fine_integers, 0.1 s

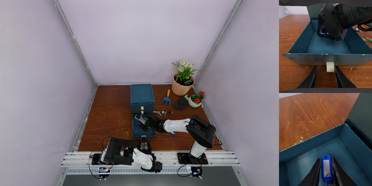R 243 69 51, 33 69 -65, 90 -43 0, 25. L 112 42 33, 90 5 -43, 6 -100 0, 44. Camera -115 65 867, 65 0 -76, 0 -100 -1
24319,6885,5136,-21180,-13351,-9779,2469,11167,4169,3336,-26278,-716,-16624,4369

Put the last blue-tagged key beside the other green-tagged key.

24375,4398,6888,-21460,-14366,-10776,2148,11168,4172,3313,-26278,-716,-16624,4394
